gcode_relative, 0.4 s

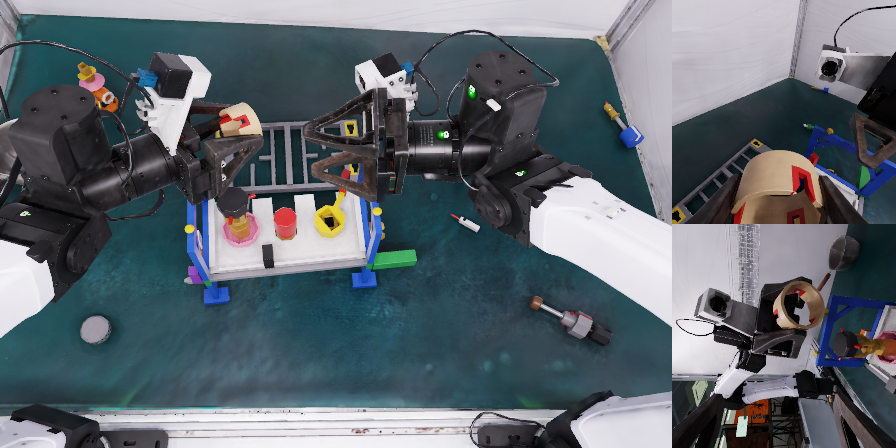R 291 12 281, 2 100 -9, 8 -10 -99, 82. L 337 104 257, 58 -79 -19, -79 -60 9, 51. Camera -14 21 724, 44 -5 -90, -2 -100 5

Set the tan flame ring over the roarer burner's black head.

T1 G91 G1 X4.3 Y7.3 Z1.8 A1.5 B3.2 C0.5 S83.1
T2 G91 G1 X-14.4 Y-6.1 Z5.7 A-1.7 B-2.7 C-2.6 S10.3
